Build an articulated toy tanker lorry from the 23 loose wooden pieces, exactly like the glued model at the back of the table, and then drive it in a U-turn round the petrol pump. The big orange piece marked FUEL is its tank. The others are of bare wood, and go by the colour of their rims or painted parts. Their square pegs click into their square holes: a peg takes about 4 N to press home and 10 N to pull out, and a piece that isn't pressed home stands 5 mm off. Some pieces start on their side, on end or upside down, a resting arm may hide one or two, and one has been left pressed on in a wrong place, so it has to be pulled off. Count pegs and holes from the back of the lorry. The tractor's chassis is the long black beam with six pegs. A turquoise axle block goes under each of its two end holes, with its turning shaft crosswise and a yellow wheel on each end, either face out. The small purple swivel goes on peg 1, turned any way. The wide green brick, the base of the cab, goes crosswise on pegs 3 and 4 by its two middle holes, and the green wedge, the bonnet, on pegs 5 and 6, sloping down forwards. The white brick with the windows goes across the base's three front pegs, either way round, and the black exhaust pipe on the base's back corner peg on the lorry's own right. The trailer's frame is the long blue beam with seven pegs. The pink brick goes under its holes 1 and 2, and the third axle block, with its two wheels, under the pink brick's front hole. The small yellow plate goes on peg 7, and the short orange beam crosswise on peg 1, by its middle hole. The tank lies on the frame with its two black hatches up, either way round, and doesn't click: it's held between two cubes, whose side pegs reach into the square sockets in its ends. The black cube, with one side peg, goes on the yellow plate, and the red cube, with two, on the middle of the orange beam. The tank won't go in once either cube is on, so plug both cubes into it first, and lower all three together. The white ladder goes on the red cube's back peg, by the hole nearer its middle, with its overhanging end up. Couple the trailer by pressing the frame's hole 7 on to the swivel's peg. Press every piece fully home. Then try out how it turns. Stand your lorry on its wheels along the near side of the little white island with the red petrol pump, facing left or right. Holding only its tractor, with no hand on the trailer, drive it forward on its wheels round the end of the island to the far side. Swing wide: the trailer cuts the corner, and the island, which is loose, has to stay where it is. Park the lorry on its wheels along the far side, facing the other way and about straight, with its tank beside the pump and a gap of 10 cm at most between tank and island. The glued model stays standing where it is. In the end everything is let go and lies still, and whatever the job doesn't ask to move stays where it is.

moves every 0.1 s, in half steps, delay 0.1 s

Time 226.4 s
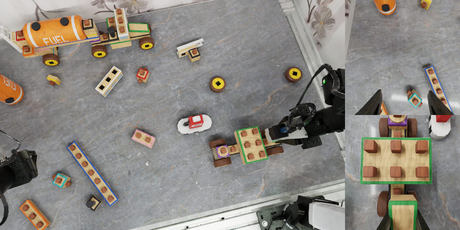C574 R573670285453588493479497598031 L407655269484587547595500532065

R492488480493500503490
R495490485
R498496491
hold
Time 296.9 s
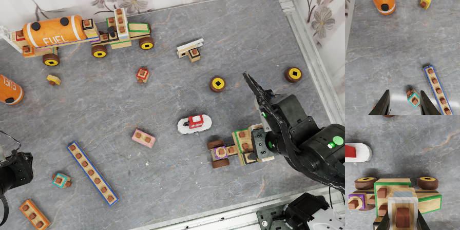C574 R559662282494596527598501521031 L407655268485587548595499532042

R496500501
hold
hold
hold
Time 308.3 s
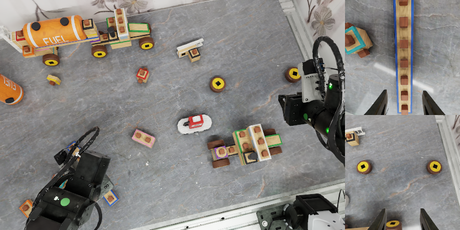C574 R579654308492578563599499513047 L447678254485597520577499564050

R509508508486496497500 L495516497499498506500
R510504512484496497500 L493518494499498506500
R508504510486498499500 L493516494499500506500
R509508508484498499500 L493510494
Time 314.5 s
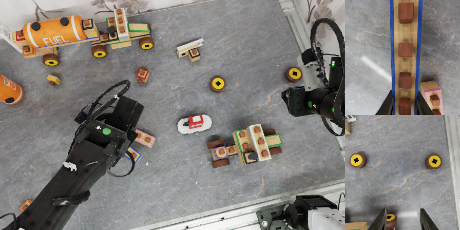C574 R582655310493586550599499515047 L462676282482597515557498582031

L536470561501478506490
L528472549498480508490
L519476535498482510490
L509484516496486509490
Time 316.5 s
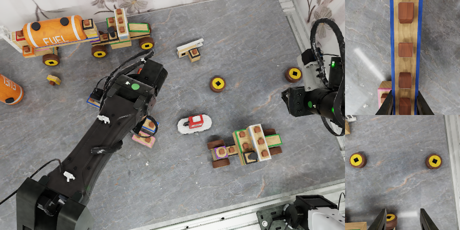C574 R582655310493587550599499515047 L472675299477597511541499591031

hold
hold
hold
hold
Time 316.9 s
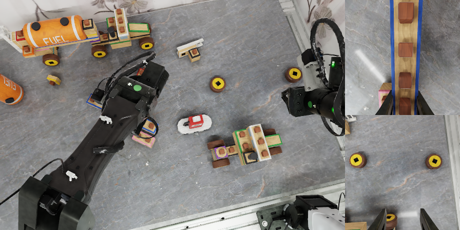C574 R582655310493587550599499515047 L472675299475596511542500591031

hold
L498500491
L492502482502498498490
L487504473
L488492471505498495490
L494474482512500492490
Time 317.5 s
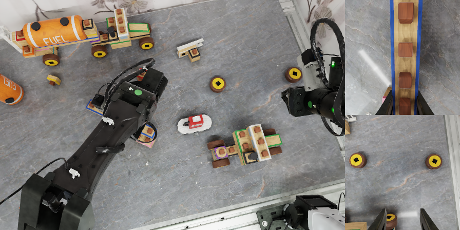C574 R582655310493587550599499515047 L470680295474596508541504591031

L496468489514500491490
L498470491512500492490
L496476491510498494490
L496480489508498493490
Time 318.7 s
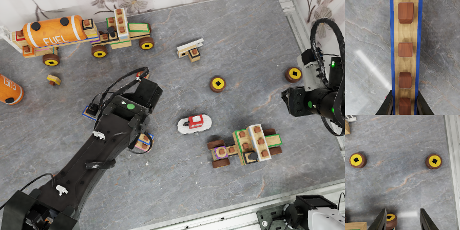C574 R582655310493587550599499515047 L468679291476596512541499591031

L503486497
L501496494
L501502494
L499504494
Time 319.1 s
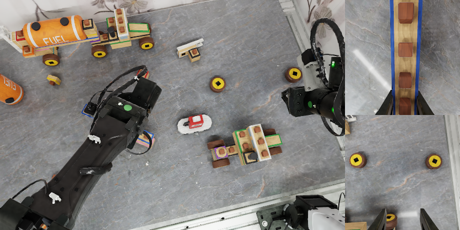C574 R582655310493587550599499515047 L468676291478596515541496591031

hold
hold
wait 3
L498506502
L498512502498498502490
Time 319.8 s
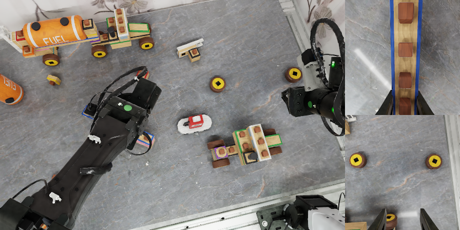C574 R582655310493587550599499515047 L468677290478597513541497591031

L498516502
L499514504
L499514504
L499514504
L499514504
L499514504
L499514504
L499512504
L499508504
L499502504
L501498506
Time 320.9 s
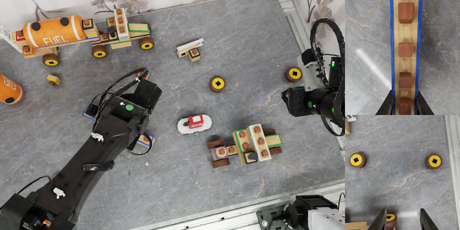C574 R582655310493587550599499515047 L468679290477597511541499591031

L501498504
hold
hold
L500500502
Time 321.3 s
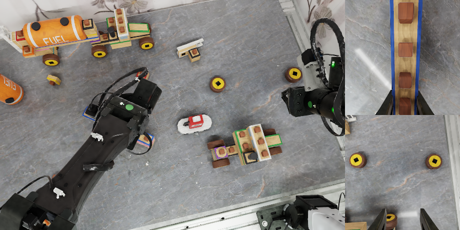C574 R582655310493587550599499515047 L468679290477597512541498591031

L500502502500500502490
L500504502
L498504502
L500504502
L500504502498502502490
L500508502
L500510502
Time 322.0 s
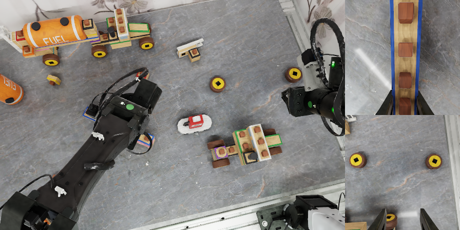C574 R582655310493587550599499515047 L468679290477597511541499591031

L500510502
L500510502
L500510502
L500510502
L500510502
L498510502
L498510500
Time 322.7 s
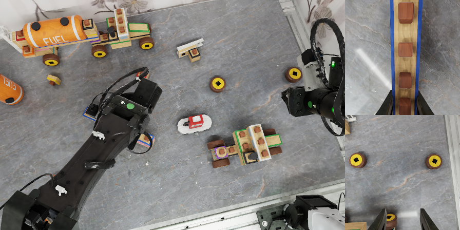C574 R582655310493587550599499515047 L468679290477597511541500591031

L498508498
L498508498
L498508498
L498508500
L498508498
L498508498
L498512498
L497514497
L498516498
L498516498
L497518497
L497518497
L498518498
L498518498
L497518497
L497518497
L497518497
L497518497
L498518498
L498518498
L498518498
L497518497
L497518497
L497518497
L498518498
L496510499
L496502499502498500490
L496498499
L496494499504498499490
L496494499
L496494499
L496494499
L496494499
L496494499
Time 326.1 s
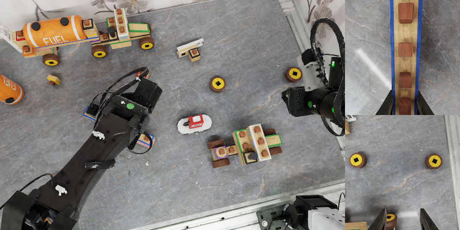C574 R582655310493587550599499515047 L468679291477597511542500591031

L496494499
L496494499
L496494499
L496494499
L496494499
L496494499
L496494499
L496494499
L498492500
L498490502
L498490502
L498490502
L498490502
L498490502
L498490502
L498490502
L498492502
L498492502
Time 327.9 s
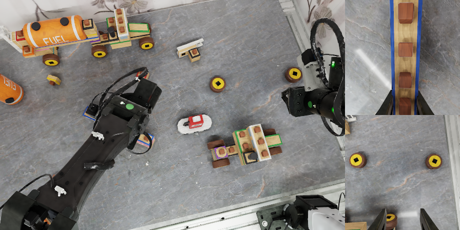C574 R582655310493587550599499515047 L468679291477597512541499591031

L500492500
L500492500
L500492498
L502492500
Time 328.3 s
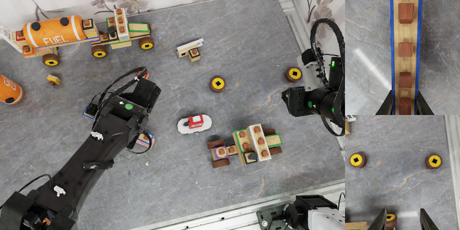C574 R582655310493587550599499515047 L468679291477597513541498591031

L503492497
L503492497
L503492495
L504490493500502500490
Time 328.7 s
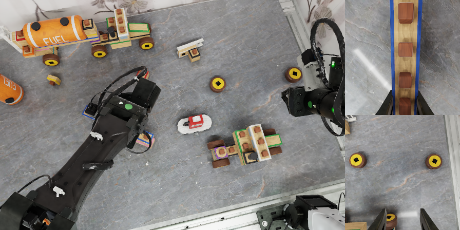C574 R582655310493587550599499515047 L468679292477597513540497591031

L504494491
L504498491
L504502491
L502504490
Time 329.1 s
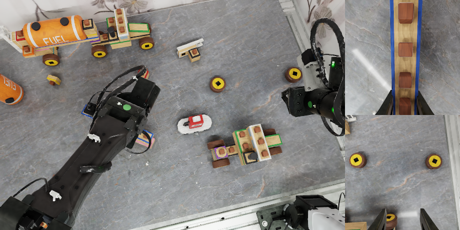C574 R582655310493587550599499515047 L468677292478596515540495591031

L502504490
L502504492
L502504492
L501502494
L503502497
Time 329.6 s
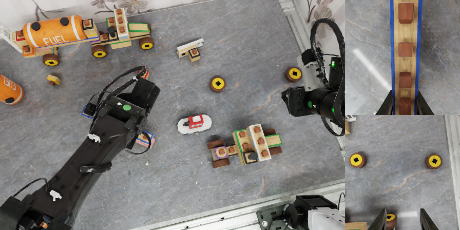C574 R582655310493587550599499515047 L468678291478596514540496591031

L503502497
hold
hold
hold
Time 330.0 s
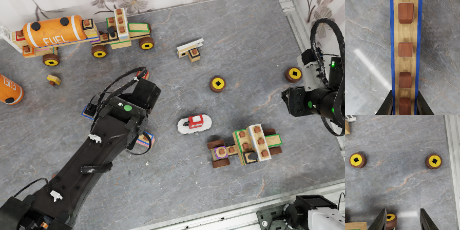C574 R582655310493587550599499515047 L468678291477597513541497591031

hold
L500504502
L502508502
L502508502
L502508502
L500508502
L502508500
L500508502
L502506502
L502506502
L502506502
L500506500
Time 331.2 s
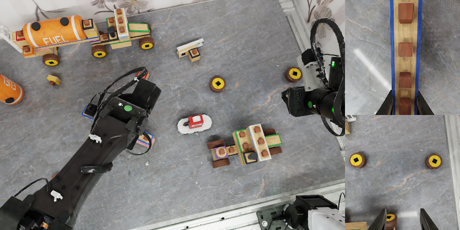C574 R582655310493587550599499515047 L468678291478596514541497591031

L500506500
L500506498
L500504500
hold
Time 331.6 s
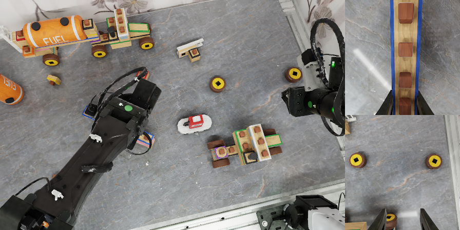C574 R582655310493587550599499515047 L468678291478596514541497591031

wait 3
L500500500
L500502500
L500502500498500500490
L500504500
L500506500
L500506500498500502490
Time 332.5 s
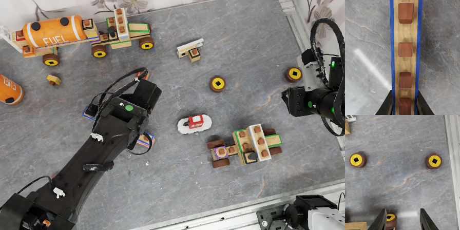C574 R582655310493587550599499515047 L468679291477597513541498591031

L500506500
L500508500
L500508500
L500510500
L500508500
L500508500
L500508500
L500508500
L500508500
L500508500
L500508500
L500508500
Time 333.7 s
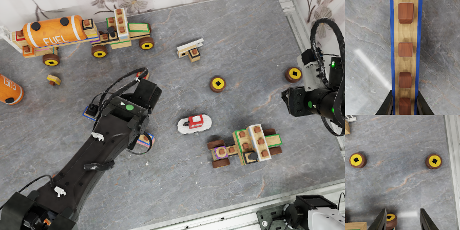C574 R582655310493587550599499515047 L468679291477596512541498591031

L500508500
L500508500
L500508500
L500510500
L500514500
L500514500
L500516500
L498516498
L498516498
L498516498
L498516498
L498516498
L498516498
L498516498
L498516498
L498518498
L498516498
L498516498
L498518498
L498516498
L498516498
L498516498
L498510498
L498502498500500498490
L498498498
L498494498503500497490
L504488509502500498490
L510484521
L509484522500500498490
L512480529
L512476529502500498490
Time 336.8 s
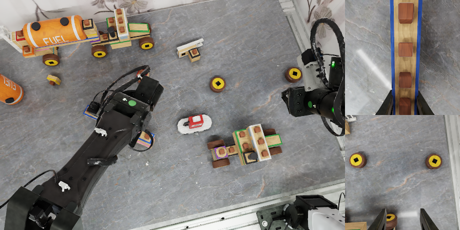C574 R582655310493587550599499515047 L469679292476596511541500591031

L513474527
L508472520
L502472511
L502470509
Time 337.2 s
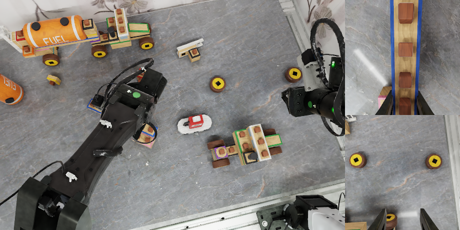C574 R582655310493587550599499515047 L471679297476596512541499591031

L502468511
L503468513500500500490
L502470509
L499474504
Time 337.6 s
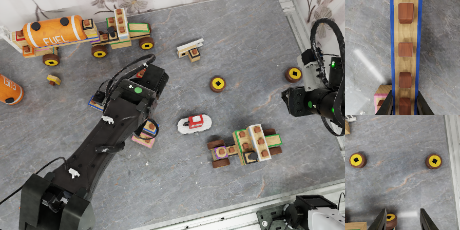C574 R582655310493587550599499515047 L472678299476596511541499591031

L495476497
L495476497
L496474499
L496476499
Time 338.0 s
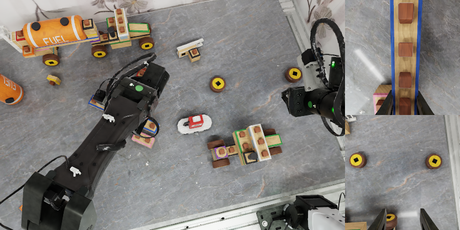C574 R582655310493587550599499515047 L472678299476596510541500591031

L498476500
L500478502
L502480502
L502482502
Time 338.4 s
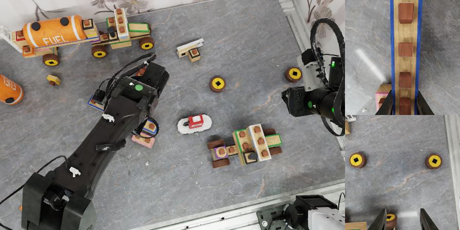C574 R582655310493587550599499515047 L472677299475596510541501591031

L502486502
L502486502
L500488502
L500492500
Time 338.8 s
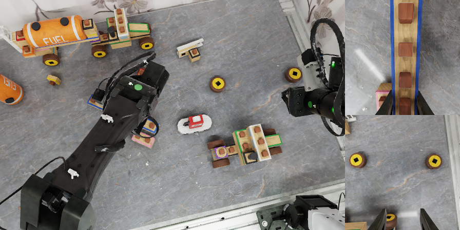C574 R582655310493587550599499515047 L472676299476596511541500591031

hold
hold
L500504500
L500504500
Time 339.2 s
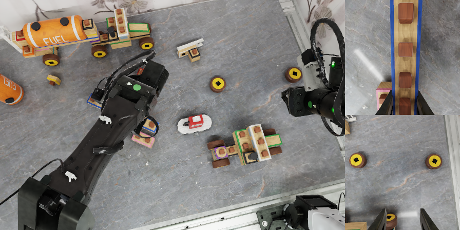C574 R582655310493587550599499515047 L472675299476596512541499591031

L500504500
L500504500
L500504500
L500504500
hold
L500504500
L494506489
L489508477
L484510468502500500490
L487504473
L491496484509500496490
L495496493509500496490
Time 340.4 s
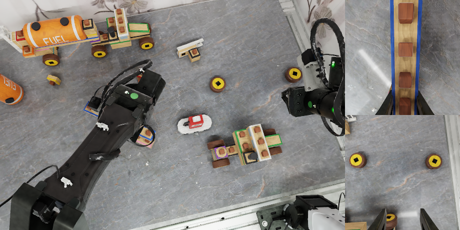C574 R582655310493587550599499515047 L469677293475596509541502591031

L495500493509500496490
L496502491507500497490
L497502495
L497500497
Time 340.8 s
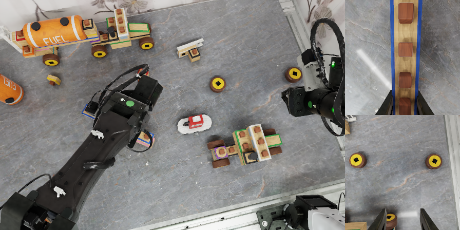C574 R582655310493587550599499515047 L468677291476596511541500591031

L497500495507498497490
L497500493
hold
L501498504
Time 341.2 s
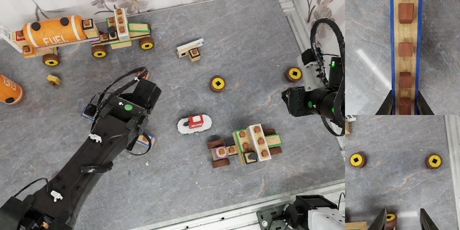C574 R582655310493587550599499515047 L468677290476596512541499591031

L499498504
hold
hold
hold
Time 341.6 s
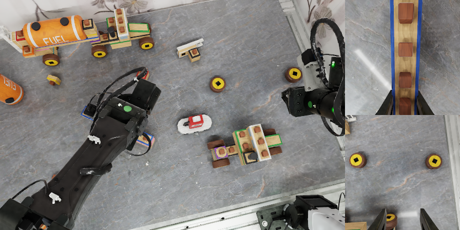C574 R582655310493587550599499515047 L468677290477596514541497591031

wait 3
L500508500498500502490
L500512500495502503490
L500516500
L500514500
L500514500
L500514500
L500514500
L500514500
L500514500
L500512500
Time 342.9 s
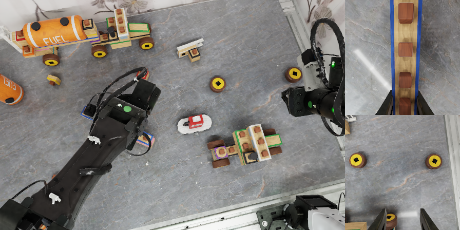C574 R582655310493587550599499515047 L468677290477596514541497591031

L500508502
hold
hold
hold
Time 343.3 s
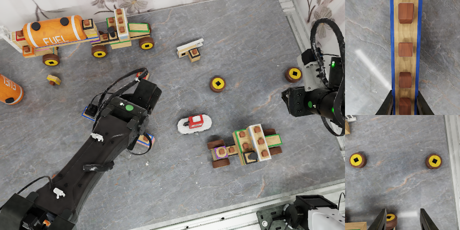C574 R582655310493587550599499515047 L468679291476596512541498591031

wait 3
L498502500
L496504499498498500490
L496506499
L498506500
L498508500
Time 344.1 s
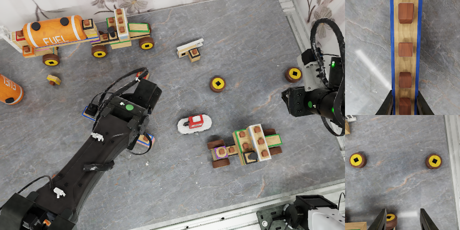C574 R582655310493587550599499515047 L468679290476596512541499591031

L498508502498498500490
L498510502
L498512502
L498510500
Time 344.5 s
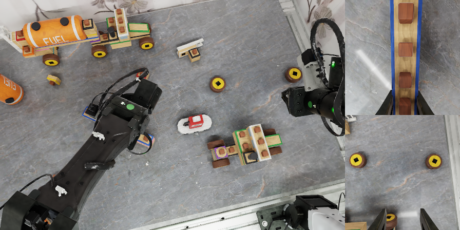C574 R582655310493587550599499515047 L468679290476596511541500591031

L498508500
L498508500
L498510500
L498510500
L498508500
L498508500
L498508500
L498508500
L498508500
L498508500
L498504500
L498496498
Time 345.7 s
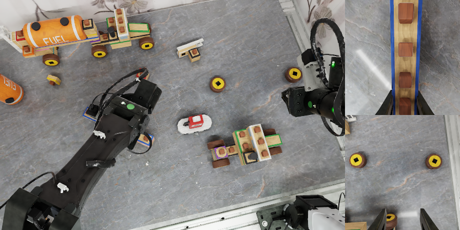C574 R582655310493587550599499515047 L468681291476596511541500591031

L498496498
L498496498
L498496498
L498496498
L498496498
L498496498
L498496498
hold
L496512491495500503490
L493528486491500504490
L490542479489500506490
L489554475486500507490
L486562470484500509490
L486564468479500510490
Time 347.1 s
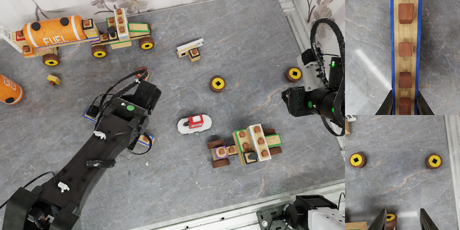C574 R582655310493587550599499515047 L467682291476596511541499591031

L486564468479500510490
L486564468479500510490
L489548475484500507490
L492534482489500506490
L495524487491500504490
L496516491493500503490
L496516491493500503490
L496516491493500503490
L496516491493500503490
L496516491493500503490
L496516491493500503490
L496516491493500503490
L496516491493500503490
L496516491493500503490
L496516491493500503490
L496516491493500503490
L496516491493500503490
L496516491493500503490
L496516491493500503490
L497506493495500503490
L499498496498500502490
L498488498
L500480500500500500490
L500480500
L500480500
L502480502
L503480503
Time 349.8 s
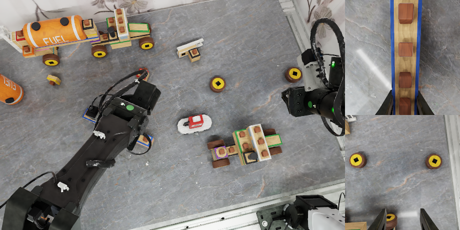C574 R582655310493587550599499515047 L467682290476597510540500591031

L503480503
L505480505
L508482512507502497490
L511484517509500496490
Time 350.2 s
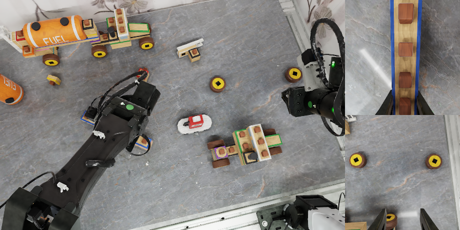C574 R582655310493587550599499515047 L466682289475596508540503592031

L509488514507500497490
L508488512507500497490
L506492510507500497490
L503496503
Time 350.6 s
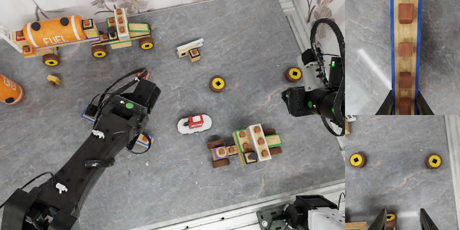C574 R582655310493587550599499515047 L467680290475596509540501592031

L503496503
hold
hold
hold
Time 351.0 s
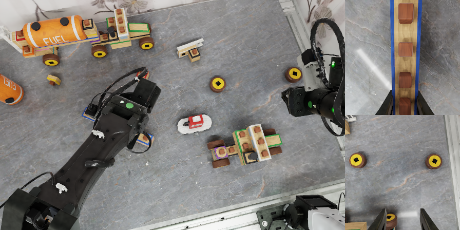C574 R582655310493587550599499515047 L467680291476597511540500592031

L499498496
L498498498
hold
hold
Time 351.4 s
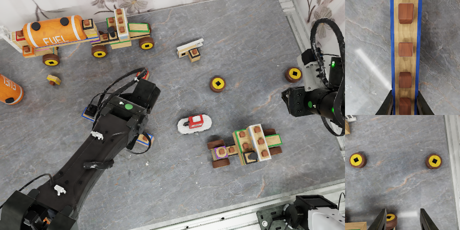C574 R582655310493587550599499515047 L467680291476597511540499592031

hold
L498486500498504500490
L498470498
L490458490494516499490
L483450484493526496490
L471456473489536494490
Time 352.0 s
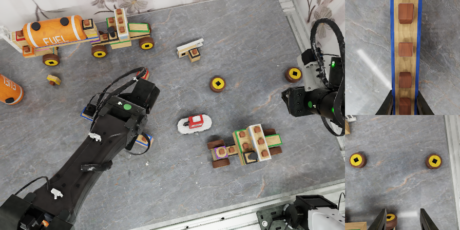C574 R582655310493587550599499515047 L467677290477597512543500590031

L459468464485544493490
L455488453481550494490
L459498454481556492490
L466500458484558490490
